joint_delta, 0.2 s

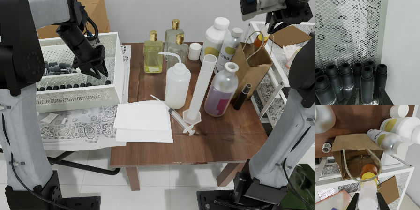R joints -18 107 124 -88 -5 -107, 377 -336 276, 34 -1 -94, 94 1 34, 23. L joints -3 122 101 -67 20 -5, 414 151 80, 1 -34 -94, 3 -94 34, 27. Camera -98 -1 554, 62 -5 -78, -5 -100 2

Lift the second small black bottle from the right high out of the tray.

R501502496500497503489 L497492502501492498501
